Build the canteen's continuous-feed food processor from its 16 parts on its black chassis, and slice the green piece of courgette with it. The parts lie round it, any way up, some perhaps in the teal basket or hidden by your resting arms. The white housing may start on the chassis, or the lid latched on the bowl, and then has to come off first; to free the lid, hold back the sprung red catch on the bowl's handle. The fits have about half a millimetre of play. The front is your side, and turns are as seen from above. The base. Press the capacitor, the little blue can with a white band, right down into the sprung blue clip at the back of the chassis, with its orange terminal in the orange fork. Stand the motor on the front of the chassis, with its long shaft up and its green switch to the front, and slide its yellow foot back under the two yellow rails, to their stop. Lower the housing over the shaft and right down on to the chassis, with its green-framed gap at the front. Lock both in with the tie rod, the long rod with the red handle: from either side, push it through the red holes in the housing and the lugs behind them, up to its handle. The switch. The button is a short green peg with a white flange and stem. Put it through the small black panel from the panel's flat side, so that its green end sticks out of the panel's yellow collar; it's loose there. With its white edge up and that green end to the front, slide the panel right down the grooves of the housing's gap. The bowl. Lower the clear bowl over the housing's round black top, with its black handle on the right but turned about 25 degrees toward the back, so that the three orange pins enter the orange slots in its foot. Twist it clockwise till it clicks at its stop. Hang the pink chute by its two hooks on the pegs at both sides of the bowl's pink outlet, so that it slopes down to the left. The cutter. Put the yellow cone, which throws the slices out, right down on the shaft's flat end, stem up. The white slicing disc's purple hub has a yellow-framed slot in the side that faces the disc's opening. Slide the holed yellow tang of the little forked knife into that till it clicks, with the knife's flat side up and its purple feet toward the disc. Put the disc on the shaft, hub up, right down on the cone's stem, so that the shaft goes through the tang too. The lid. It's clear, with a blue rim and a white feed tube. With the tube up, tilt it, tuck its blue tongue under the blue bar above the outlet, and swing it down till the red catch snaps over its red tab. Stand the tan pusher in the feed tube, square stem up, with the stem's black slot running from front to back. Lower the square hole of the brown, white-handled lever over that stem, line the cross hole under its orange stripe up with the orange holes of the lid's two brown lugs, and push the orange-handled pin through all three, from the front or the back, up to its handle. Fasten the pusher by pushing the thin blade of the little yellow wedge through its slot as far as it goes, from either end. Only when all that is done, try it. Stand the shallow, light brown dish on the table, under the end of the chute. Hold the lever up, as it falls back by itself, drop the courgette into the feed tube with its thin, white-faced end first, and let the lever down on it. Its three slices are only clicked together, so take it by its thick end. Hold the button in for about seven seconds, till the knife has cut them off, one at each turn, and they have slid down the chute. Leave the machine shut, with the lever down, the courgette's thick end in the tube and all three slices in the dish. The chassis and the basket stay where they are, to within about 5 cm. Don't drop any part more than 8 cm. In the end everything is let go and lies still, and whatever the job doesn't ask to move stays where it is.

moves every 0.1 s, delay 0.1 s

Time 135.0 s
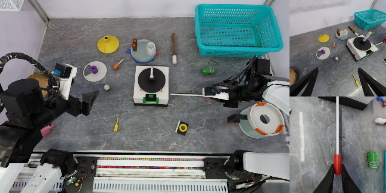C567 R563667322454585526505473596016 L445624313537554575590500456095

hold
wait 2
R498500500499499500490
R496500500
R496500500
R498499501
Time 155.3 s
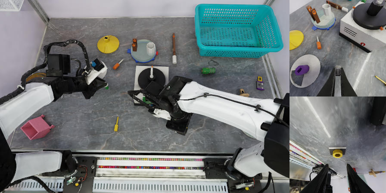C567 R530661290525596491538499592043 L452656333559571539556500417013

L500489500
L500487502
L500487504503500500490
L500489504504501500490
L500494502
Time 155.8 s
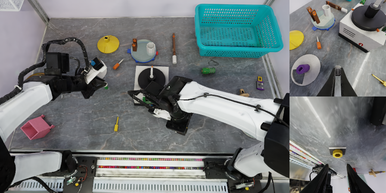C567 R530661290525596491538499592043 L452654332559571539556499417013

hold
hold
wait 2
R503509500500500501500
R504515500499499502500
R504517500
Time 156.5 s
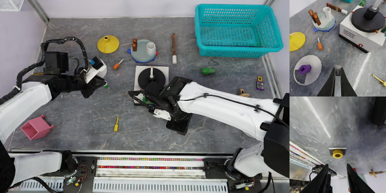C567 R531663289526596490538499593043 L452653332559571540556500417013

R501515502500499503500
R498513503501500503500
R498512502
R497508502
R498507502
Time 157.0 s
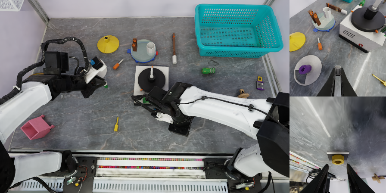C567 R533668289525596490537500593043 L452653332559571540555501417013

R499507502
R500509501
R500510501
R500507501
R499504502
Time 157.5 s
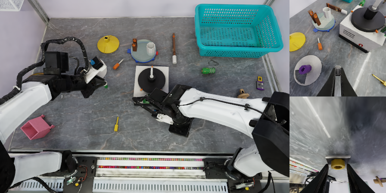C567 R533671289525596490537500593043 L452653332559571540555501417013

R498501502
R498500502
R498500501
hold
hold
R499500501499500501460
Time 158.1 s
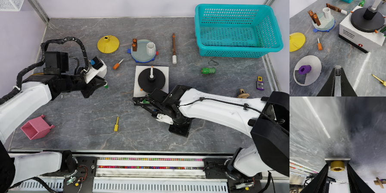C567 R533672289524597491537500593043 L452653332559570539555500417013

R499500501499500501460
R499500500500500501472
R499500500500500500472
R499500500500500500472
R500490500
R500479500
R500470500
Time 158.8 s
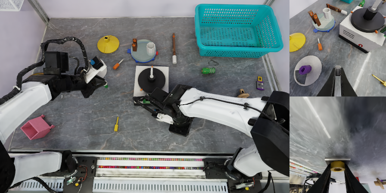C567 R533672289524596490537501593029 L452653333559570540555501417013

R500462500
R501469500
R503478498
R505488497
R504491498
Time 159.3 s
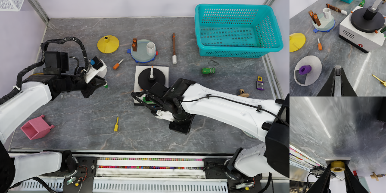C567 R533664289524597490537501593029 L452653333559570540555501417013

R502491499
R501491500
R500492500
R499494501
R499497501
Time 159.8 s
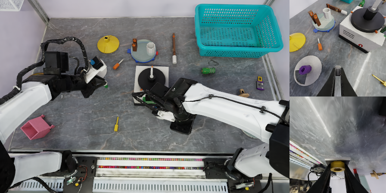C567 R533663289524596489537501593029 L452653333559570540555501417013

hold
hold
hold
R497494502505503507490
R495488503508507513490
R493484504512510519490 L502491500492498496490
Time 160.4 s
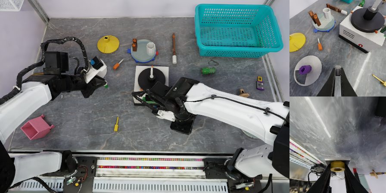C567 R533661289521597491538500593029 L452653333559570540555501417013

R492487503512512520490 L504483499485497493490
R489492504511513520490 L511474498478497490490
R486495507511513521490 L518474493473497489490
R482496509511513522490 L525479486468497488490
R479494511512513523490 L530480481465497488490
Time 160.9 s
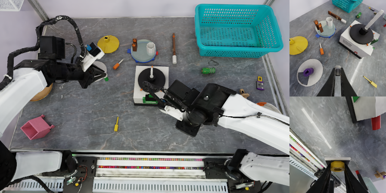C567 R532653289497600507549496587029 L455642336564569533557487419013

R476493513512512523490 L533479480465497488490
R475492514513512523490 L533478481466497489490
R478495513510510518490 L525486482471497491490
R477493513510510518490 L526487483472497492490
R476491514511509519490 L528486483471496492490
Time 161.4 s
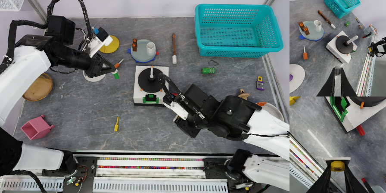C567 R528650292477595522561497579029 L466630334572567515554458427013

R478492513511508518490 L527486487474497493490
R477488515512509519490 L530482487474497492490
R476485517513510520490 L531482487473497492490
R477486516512509519490 L528485488475497493490
R477482516513510520490 L530484488474497493490
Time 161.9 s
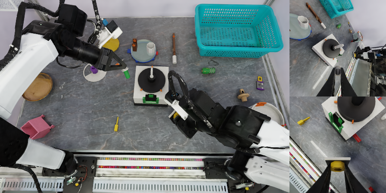C567 R524647294464587534568500573029 L478621331578562501550437440013

R477478518514510522490 L532482488473497493490
R478479516512509520490 L528485490476497494490
R479473518513511522490 L530484488474497493490
R477467519515512524490 L532483488471497492490
R478461519516513527490 L536482488468497490490
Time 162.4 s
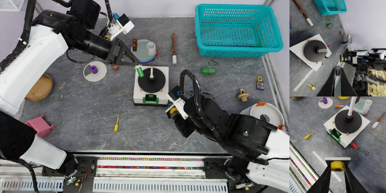C567 R520643296454575547575504566029 L489613328584554491545422457013

R480455519517514529490 L538482488467497490490
R483447520518515530490 L534484489468497489490
R485442519518515530490 L531485491469497489490
R489440517517514529490 L524490493471497490490
R492443515515513527490 L517497492474498491490
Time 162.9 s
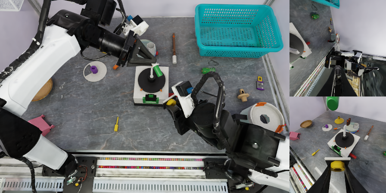C567 R516630300445553565581512558029 L502605323590537479535407487013

R495448513513511524490 L512498492478498493490
R495458511510509520490 L508494493485499494490
R495461510509508518490 L505489494492500495490
R495462508508506517490 L503489494496501496490
R495461506508505517490 L501493494498501498490
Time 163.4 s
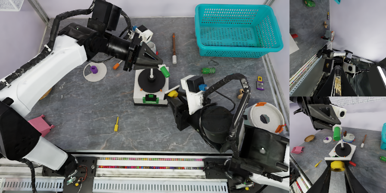C567 R516620303446538575584518552029 L506606323593526475529405509013

R495461506508505517490 L500498494
R495461505507504516490 L500499494
R495462505507504516490 L500499495
R495461505507504516490 L500499496
R495461504507504516490 L500500498
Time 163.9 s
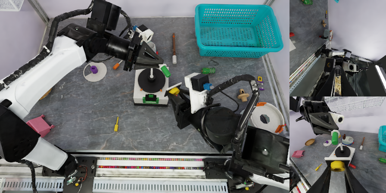C567 R517616303447533578585520550029 L507605322593524474528405510013

R495463504507503516490
R494466504506503515490
R495469504505502514490
R494471504505502513490
R494471503505502513490
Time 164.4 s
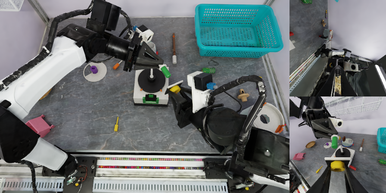C567 R517614303447530579585521549029 L507604321593524474528404510013

R494472503505502513490
R494474503504501512490
R496479503503501510490
R497484502503501508490
R498489501502501505490
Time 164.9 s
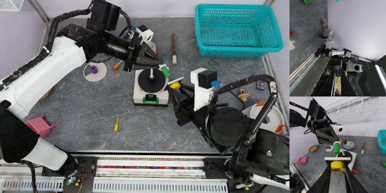C567 R516608304446523581583526548029 L507604321593524474528404510013

R498494501501500503490
R499498500
hold
hold
R499502500
